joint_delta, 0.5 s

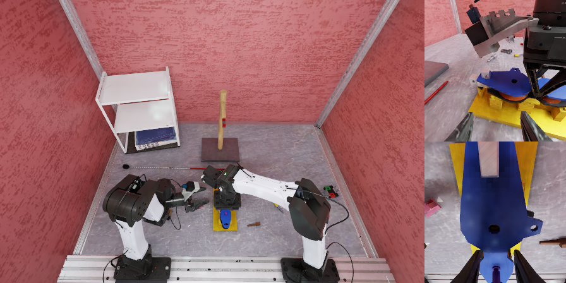R joints 55 113 87 -65 -1 55, 208 -3 74, -2 -1 -100, 0 -100 1, 40. L joints -15 107 16 71 58 17, 260 86 80, 26 -95 -18, -97 -26 0, 54. Camera -116 57 901, 63 0 -77, 1 -100 1

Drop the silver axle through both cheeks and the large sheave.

R421429475489452315499 L500500500500500500499
